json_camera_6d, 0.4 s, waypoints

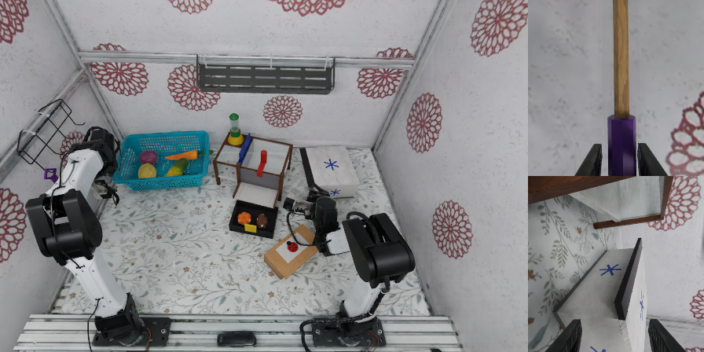R 174 61 971, -7 -55 83, 17 -83 -54, 54. L -618 26 819, -91 34 24, 12 76 -64, 29. Camera 881, 2 -64 -77
{"right": {"position": [0.174, 0.061, 0.971], "rotation": [-0.984, -0.102, -0.147, 0.166, -0.826, -0.538], "gripper": 0.054}, "left": {"position": [-0.618, 0.026, 0.819], "rotation": [0.400, 0.552, 0.731, 0.122, 0.759, -0.640], "gripper": 0.029}}

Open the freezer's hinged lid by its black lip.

{"right": {"position": [0.174, 0.061, 0.971], "rotation": [-0.984, -0.102, -0.147, 0.166, -0.826, -0.539], "gripper": 0.054}, "left": {"position": [-0.618, 0.025, 0.814], "rotation": [0.399, 0.544, 0.738, 0.119, 0.767, -0.630], "gripper": 0.030}}
